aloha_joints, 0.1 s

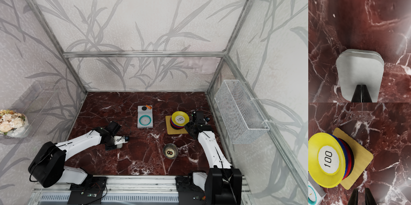R joints 0 70 48 -39 0 54, 296 -311 121, 48 0 -88, -72 -58 -39, 12. L joints -31 83 44 -42 -8 48, 227 200 36, 18 6 -98, -96 -20 -19, 0. Camera -107 -85 905, 63 1 -78, 1 -100 -1
[-0.532, 1.455, 0.763, -0.739, -0.142, 0.840, 0.00, -0.007, 1.219, 0.833, -0.686, -0.004, 0.934, 0.13]

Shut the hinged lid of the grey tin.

[-0.530, 1.441, 0.783, -0.788, -0.120, 0.848, 0.00, -0.007, 1.219, 0.833, -0.686, -0.004, 0.934, 0.13]
